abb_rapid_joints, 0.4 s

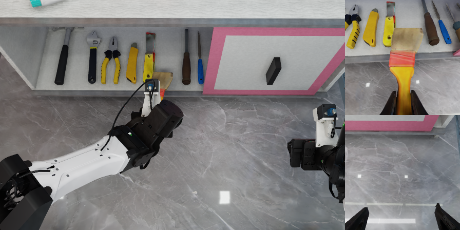R joints -14 57 38 -36 -8 -12, 262 -345 121, 57 0 -82, 0 -100 0, 92. L joints -47 101 62 -9 -30 -33, 366 43 105, 75 -5 -66, -6 -100 1, 21. Camera -1 -9 879, 42 1 -91, 0 -100 -1
T_ROB_R: MoveAbsJ [-14.0,56.6,37.9,-35.9,-7.9,-12.1], vmax, fine, tool0;
T_ROB_R: g_MoveTo 92.4;
T_ROB_L: MoveAbsJ [-47.0,100.5,62.4,-8.8,-30.4,-33.4], vmax, fine, tool0;
T_ROB_L: g_MoveTo 21.2;

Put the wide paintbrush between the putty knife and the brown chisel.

T_ROB_R: g_MoveTo 92.9;
T_ROB_L: MoveAbsJ [-42.1,113.7,78.7,-12.0,-28.9,-31.5], vmax, fine, tool0;
T_ROB_L: g_MoveTo 0.0;
